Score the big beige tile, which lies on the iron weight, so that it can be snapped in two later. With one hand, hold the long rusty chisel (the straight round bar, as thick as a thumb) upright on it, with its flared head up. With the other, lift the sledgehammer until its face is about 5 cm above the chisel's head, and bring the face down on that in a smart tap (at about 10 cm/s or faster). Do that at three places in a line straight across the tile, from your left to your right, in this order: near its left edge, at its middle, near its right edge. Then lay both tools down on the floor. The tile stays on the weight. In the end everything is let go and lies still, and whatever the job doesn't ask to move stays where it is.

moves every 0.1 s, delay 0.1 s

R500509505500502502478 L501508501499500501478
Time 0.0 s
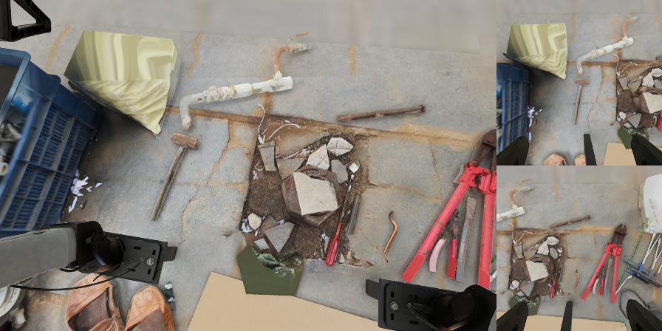C572 R597562290509587548599498484092 L420564319507588546599500484092

R501518510500504504477 L502517502499500502478
R501535518499508507489 L502533505497501503489
R501547524499512511500 L504543504497501505500
R499560530498515514500 L506553504496501506500
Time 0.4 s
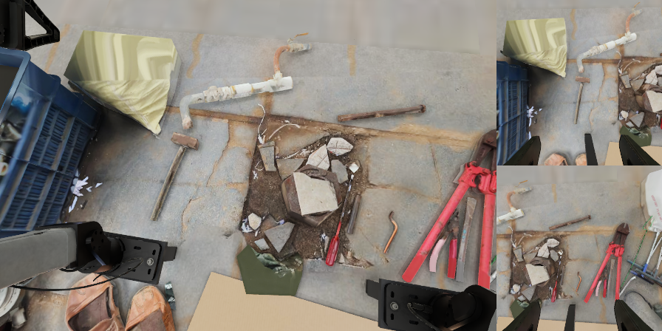C572 R598570295509588547598501480070 L420573321506590543599501483071

R498567533497517517500 L506560504496501507500
R496570534496517518500 L505564505495500508500
R496570534497518519500 L504565504495500508500
R495569534497518519500 L504567505494500509500
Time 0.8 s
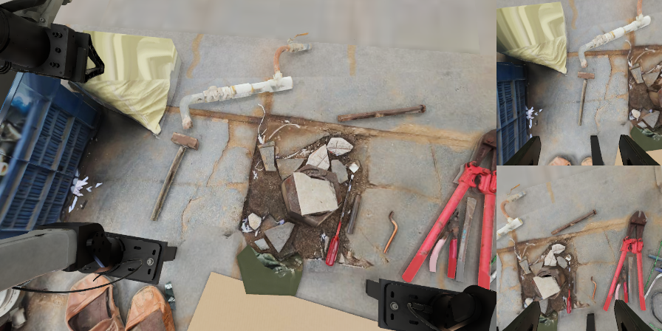C572 R600592307505590544593513464070 L423594324501592539598507480071

R494570532497519519500 L504571505493499509500
R494571532496519519500 L504572504493499509500
R494571531496519519500 L503571503493499510500
R494571531495519519500 L503571501493500510500
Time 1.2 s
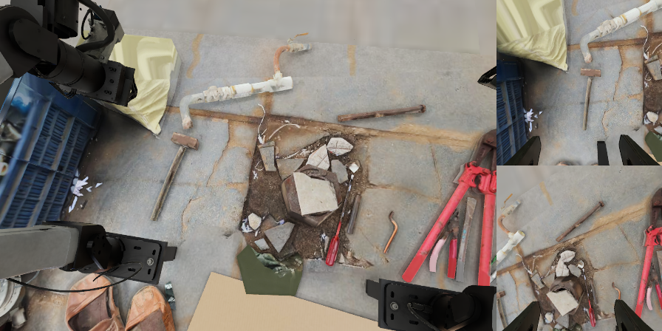C572 R601616319498591542581526448070 L425618327494594534596514477071

R493571530495520519500 L502571500493500510500
R493571530495520519500 L502571499494501510500
R494568533496520518500 L502571498494501511500
R496564536497520517500 L502571496494501511500
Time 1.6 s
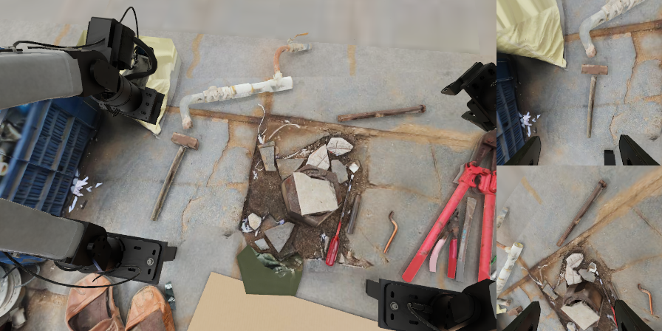C572 R601643328491593536564533431070 L427642330486595529594522474071

R496563538497520517500 L501571495494501511500
R496564537497521517500 L500570495495501512500
R496566537496521517500 L500569495496501512500
R495566535496521516500 L501566497497502512500
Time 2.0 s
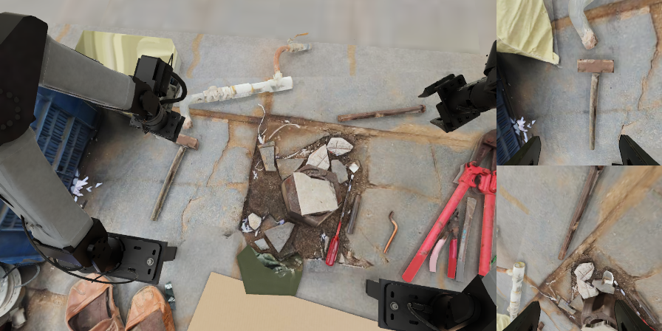C572 R601670339483593532540537416070 L429671328476595522590530468071

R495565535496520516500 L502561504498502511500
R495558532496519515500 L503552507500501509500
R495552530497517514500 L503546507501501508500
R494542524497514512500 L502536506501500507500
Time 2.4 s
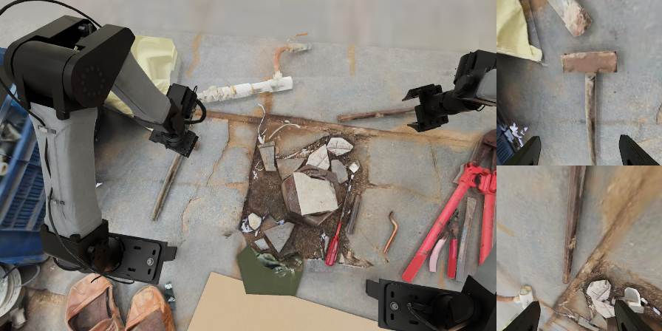C572 R601690347477592531520536409070 L429689327469593518586536463071

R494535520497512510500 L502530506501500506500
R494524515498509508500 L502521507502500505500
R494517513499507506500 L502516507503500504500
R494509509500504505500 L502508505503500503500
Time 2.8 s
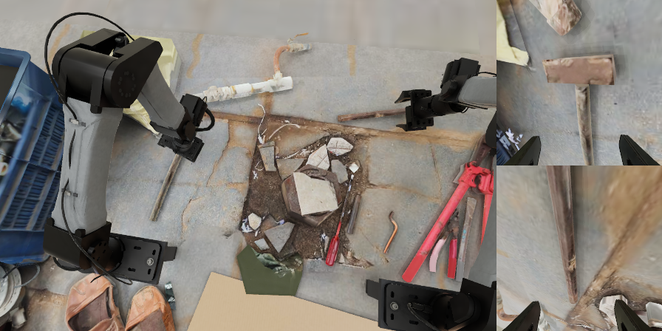C572 R602702352473591531506533406070 L430700328464592517583540462071

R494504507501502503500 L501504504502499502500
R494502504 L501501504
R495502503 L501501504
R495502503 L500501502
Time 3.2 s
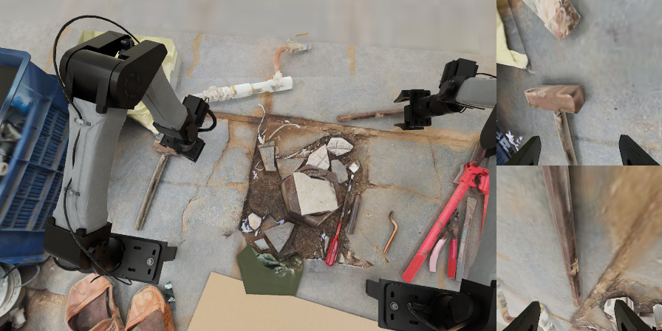C572 R601703353473591531503533406070 L430701328463591518583541462071

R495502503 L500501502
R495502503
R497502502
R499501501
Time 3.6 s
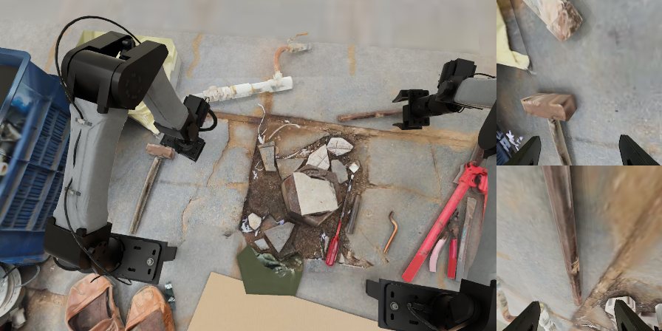C572 R600704354471591532503534406070 L430701329462591519583542463071

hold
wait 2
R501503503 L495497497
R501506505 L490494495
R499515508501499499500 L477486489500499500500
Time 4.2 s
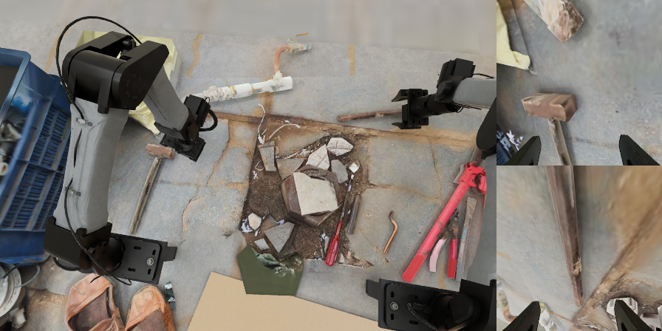C572 R600704355471590533503535406070 L430701329462590519583543463071

R497522509501498499500 L467478487500498500500
R492528508501497499500 L460481491501497500500
R490530507502497499500 L460489497503498499500
R491524505501497499490 L468500497502500500500
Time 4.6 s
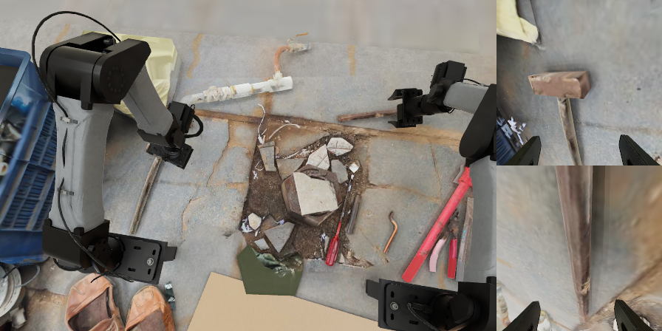C572 R600711359472589536504538408070 L420699322460590516584543467071

R493517505501498499490 L475508494
R496510505501498499479 L483510492498502500500
R498507505501498499483 L486511489496502500500
R498504501500499499492 L491506492497501500500
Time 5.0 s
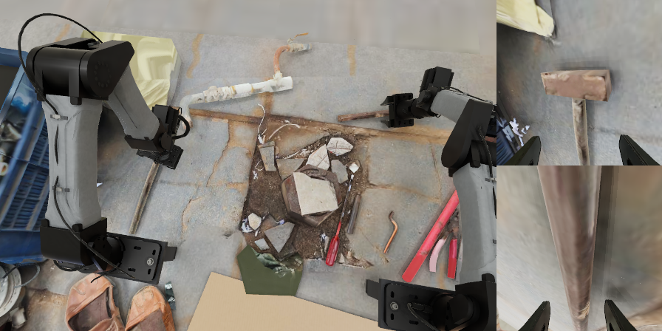C572 R598718362472589537506540409048 L412701322460590518584544469071

R498503498 L495503495
R498502497 L497501498
R499502497 L497500499
R499502497 L497500499
R499502497 L497500499
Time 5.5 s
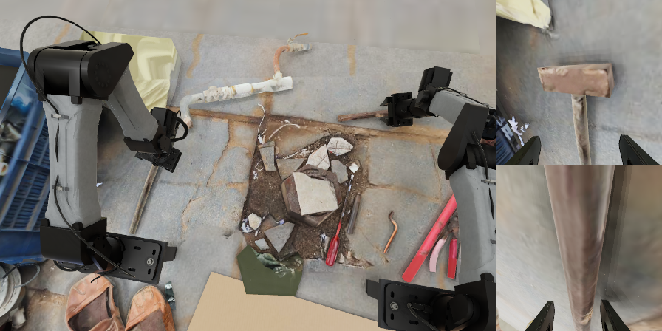C572 R597718362472588538507541409044 L411702321460590517584544468071

R499502497 L498500498
R499502497 L499500497
R500502497
R500502497
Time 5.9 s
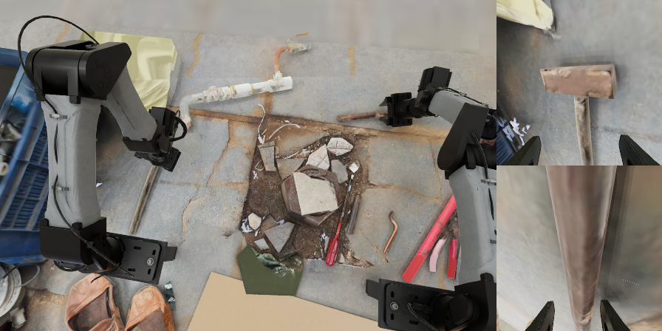C572 R597718362472588537507541409044 L410702321459590517584544468071

R501501498
hold
hold
hold
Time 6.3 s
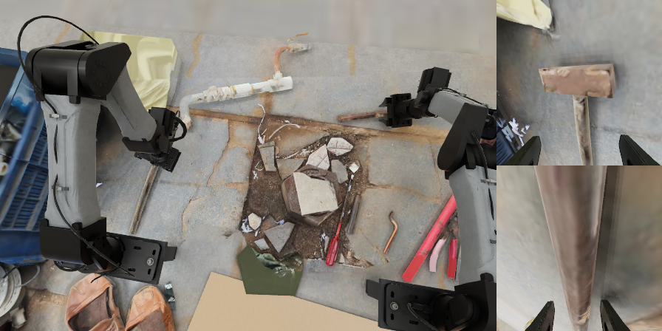C572 R597719362472589537507540409044 L411702321460590517584543467071

hold
hold
R500500501501500500487 L498503501
R500500501501500500487 L496506501500499500500
R500501501501500500489 L491516500499497500500
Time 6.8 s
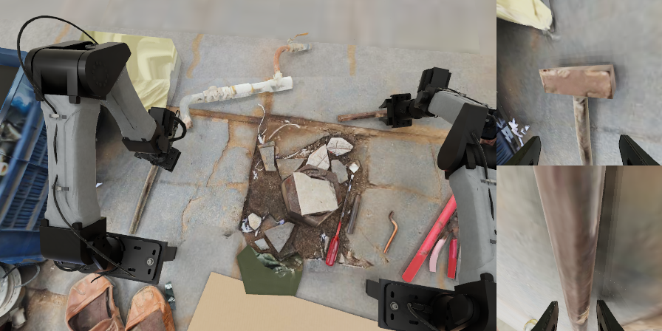C572 R597719361472589536507540409034 L410702321460590517584543468071

R500501502501500500495 L487526498497496500500
R500501503 L486531503498495500500
R501501503 L486532506500495500500
R501501503 L490526506500497500500
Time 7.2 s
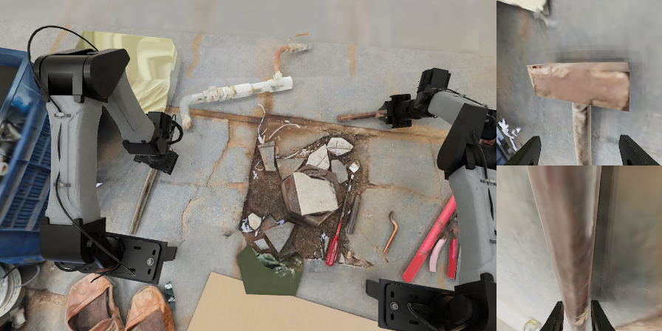C572 R597719361472589536507540409027 L405712320459590513586543473071

R500501503502500500500 L492520504500498500500
R500501503 L495514505500498500476
R500501503 L496512505500499500475
L498508504500499500488
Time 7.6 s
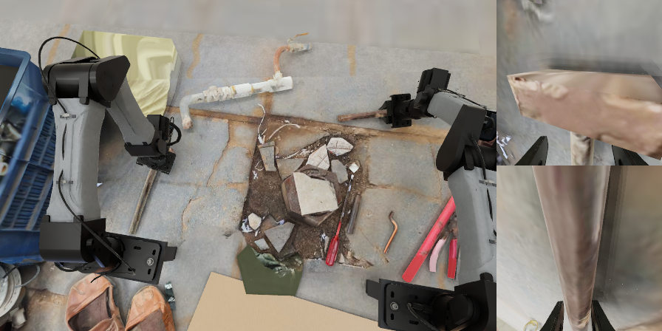C572 R597719362472588537507541409027 L403717321459591511587543475053

L499505501
L500503500
L500503500
L500503500
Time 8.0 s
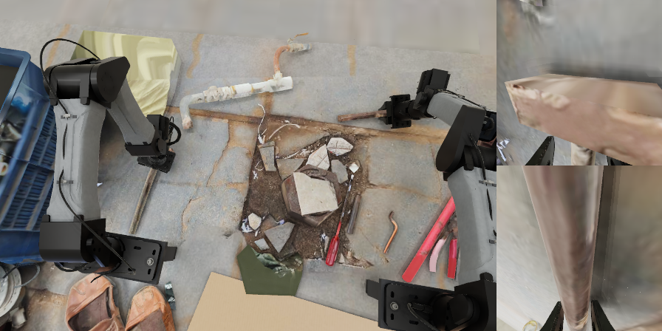C572 R597720362472588537507541409027 L403718322459590512587543475046

L500503500
L500502500
L500502499
hold
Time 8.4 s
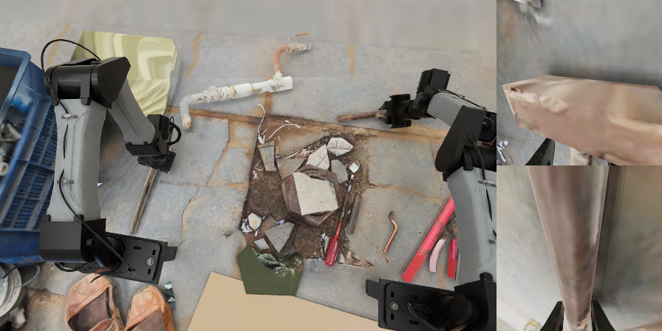C572 R597720362472588538507541409027 L403718322459591511587543475046

hold
hold
hold
hold
R500500499500500500473 L500500500500500500460
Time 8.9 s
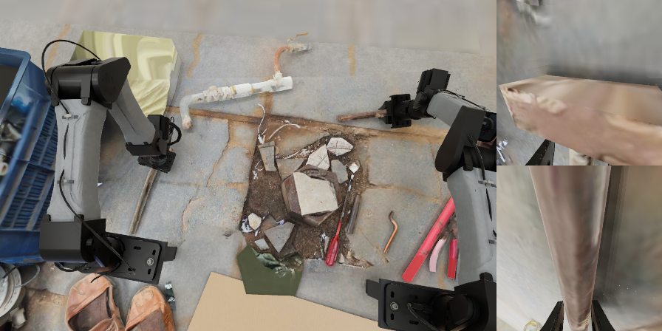C572 R597720362472588538508541409027 L403718322459591511587542475046

R500500499500500500473 L500500500500500500460
R500500499500500500480 L500500500500500500477
R500500499500500500480 L500499500500500501480
R500500499499500500480 L500499500500500501480
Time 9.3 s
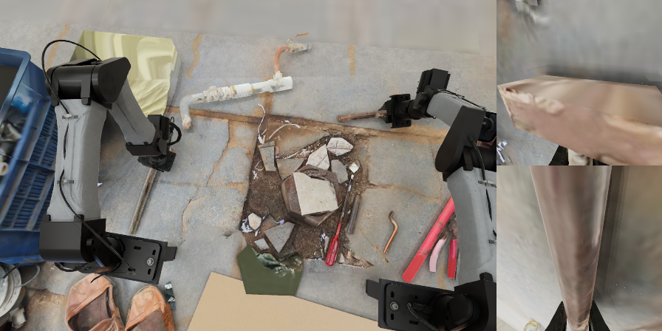C572 R597720362472588538508541409021 L403718322459591511587542475021

L500499500500500501480
hold
hold
hold
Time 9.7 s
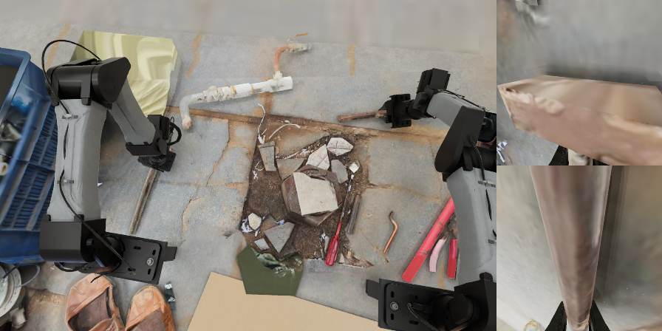C572 R597720362472588538508541409021 L403718322459591511587542475021

hold
R503476510503500499490 L499489505502500500490
R506452521506500498490 L499479509
R506426522507500498490 L499460512503500500490
R508400529509500498490 L500441515505500501490
R504375534515494498490 L500421523508500501490
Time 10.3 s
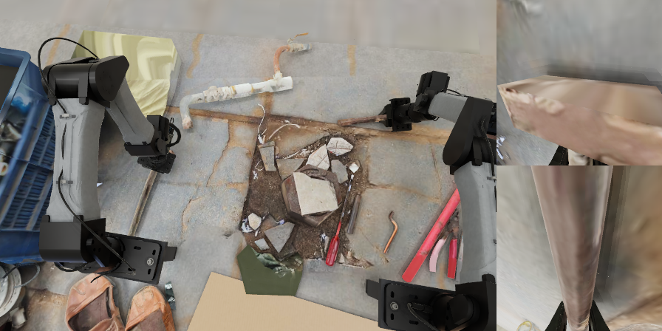C572 R596719356473591532507535407021 L404716318462592507588538473021

R501355543523489497490 L501410534512500502490
R492360539530479497490 L512409540515500497490
R481377528532471497490 L522413537515500493490
R470407510529465499490 L539424530514501486490
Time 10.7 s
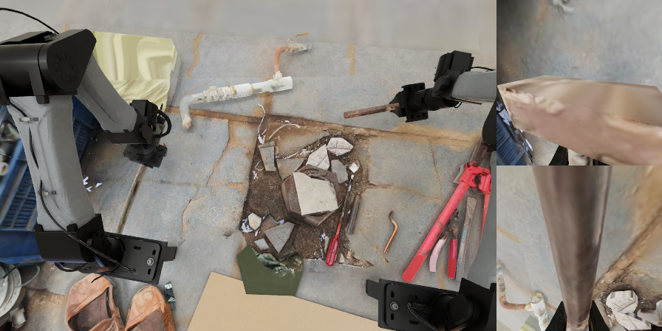C572 R595690357472588540520546413021 L407690319466594508590534473021

R463431495525462500490 L550432525514502481490
R460443491524461500490 L557438523513502477490
R461441493526460501490 L561439525514501475490
R463431501530460501490 L564437527515501474490
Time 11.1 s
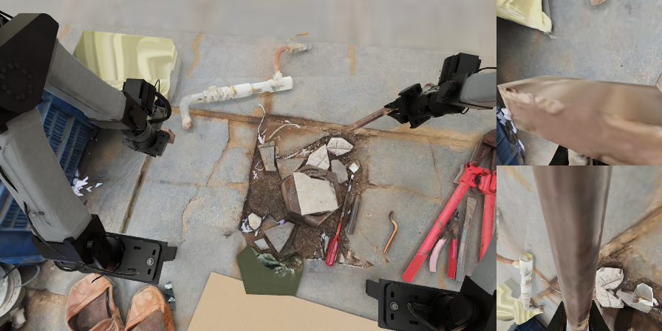C572 R584688345459585533547551428021 L422674320485598511594517471021

R465424508534460502490 L566436527515501472490
R464422508536460503490 L568434523513501471490
R462426505536461504490 L569433519511502470490
R460428500537461505490 L571430515510503469490
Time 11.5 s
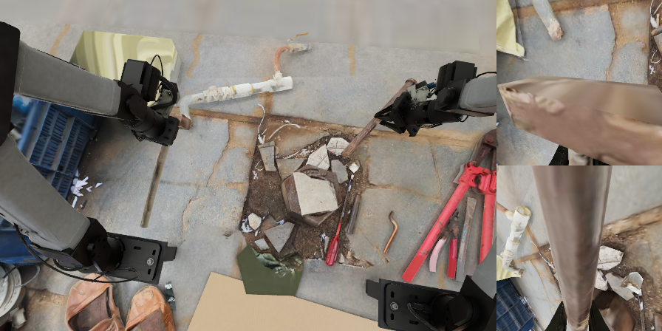C572 R577682339449580531566560454021 L437662321504599516596501470021

R460429498537462506490 L574425517511504467490
R460427497538462507490 L577420515510505466490
R460425498540463508490 L578416512509506465490
R459425496541464509490 L579413506508508464490
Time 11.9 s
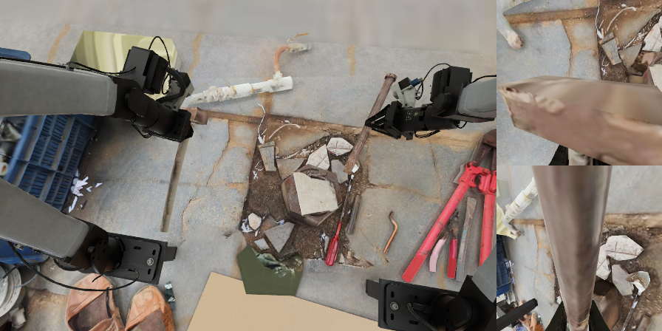C572 R567675331438574526575566492021 L453649318525596514593480468021

R457428493541465510490 L579410501506509464490
R457431490542466512490 L578409493503510464490
R457433488542466513490 L578407487502511463490
R457434486542467514490 L577405481500513463490
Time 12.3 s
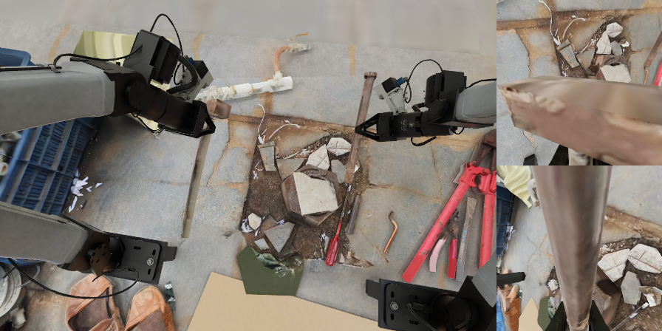C572 R556668323428565522568563537021 L472634312547588508584458464021

R457434485543468515490 L575402475499514463490
R456435484544469517490 L574400469497516462490
R457436482544470519490 L572398464496516462490
R457438480543471520490 L570396459494517462490
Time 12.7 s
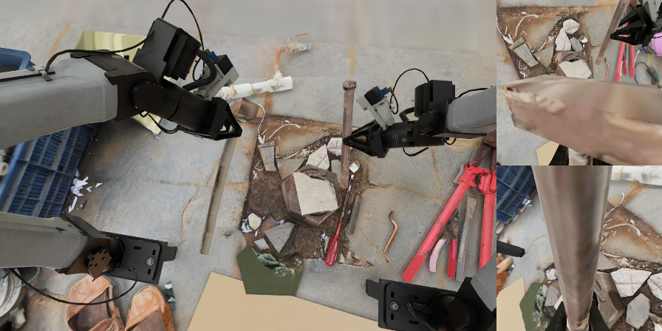C572 R547663315420558517552552568021 L486623304561579498573443462021

R457439477542471521490 L568394456493518462490
R457440476541471521490 L567392453492519461490
R458441475541471522490 L565390451491520460490
R459447475541471522490 L558406450491520461490
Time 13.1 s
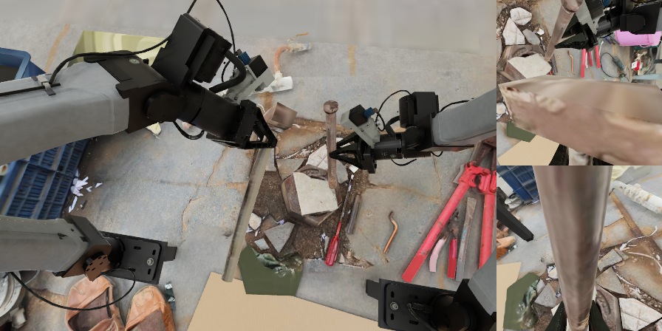C572 R534659305413548508523527593021 L506609292576563483554425462021

R460452474540471523490 L551424449490520464490
R467469479534476522490 L532453459491517472490
R474485484527482522490 L512485466490515483490
R484495489516489520490 L501501475492512490490
